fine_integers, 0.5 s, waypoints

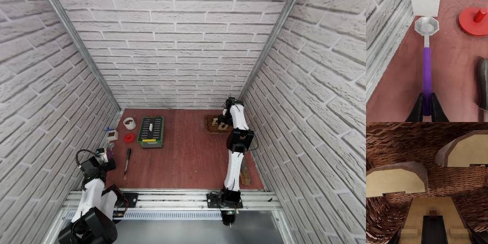R 490 -385 102, 10 -1 -100, -16 -99 0, 72. L 214 428 49, 67 25 -70, 35 -94 -1, 12. Camera -52 -55 810, 62 -1 -78, 0 -100 1
49021,-38451,10178,31212,-2492,1557,7243,21411,42755,4861,-27261,-4901,-11481,1175

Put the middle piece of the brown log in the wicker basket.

50378,-39284,7655,31160,-2602,1406,6647,21879,42803,2838,-27236,-4656,-12014,604
